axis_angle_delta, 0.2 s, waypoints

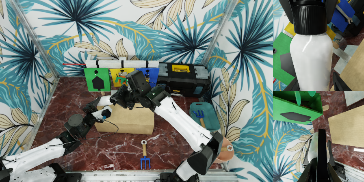R 294 24 327, 33 72 -61, -22 -57 -79, 29. L 316 95 264, 90 -43 -1, -27 -54 -80, 56. Camera -108 -64 896, 62 -2 -78, 0 -100 2

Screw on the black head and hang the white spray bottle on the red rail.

right position: -1.1 0.5 -0.1; rotation: 0.15 0.48 0.86 2.8; gripper: 1.8
left position: 0.0 0.0 0.0; rotation: 0.63 0.75 -0.19 0.1; gripper: 5.5
